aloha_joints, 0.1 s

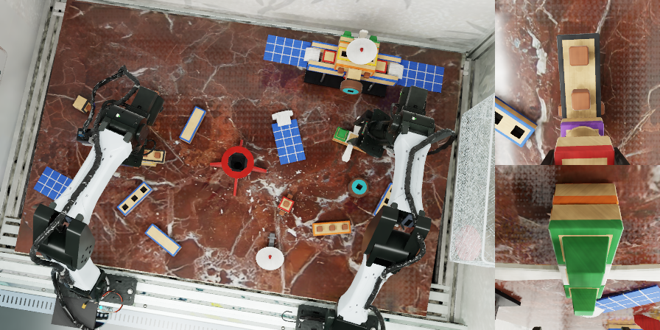R joints -7 132 112 -66 -29 98, 469 -281 74, 13 48 -87, -97 25 -1, 47. L joints -15 109 92 -78 -15 -107, 336 261 124, -1 27 -96, 100 3 0, 31. Camera 126 -62 1361, 17 3 -98, 15 -99 0
[-0.260, 1.899, 1.603, -1.361, -0.264, -1.868, 0.32, -0.130, 2.302, 1.953, -1.151, -0.514, 1.707, 0.50]

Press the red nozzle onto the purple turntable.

[-0.259, 1.906, 1.597, -1.356, -0.262, -1.867, 0.00, -0.130, 2.302, 1.953, -1.151, -0.514, 1.707, 0.50]
